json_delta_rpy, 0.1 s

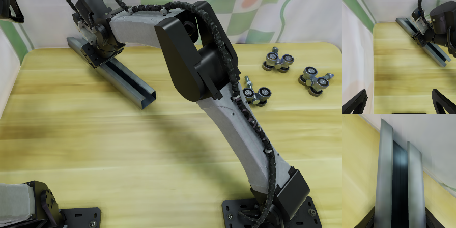R 475 181 25, 44 41 -80, 68 -73 0, 55. L 280 275 303, 47 0 -88, -2 -100 -1, 93. Camera -87 -3 554, 54 -4 -84, -5 -100 2

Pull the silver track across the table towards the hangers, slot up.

{"right": {"position": {"x": -1.6, "y": -1.0, "z": 13.4}, "grip": 0.15}}
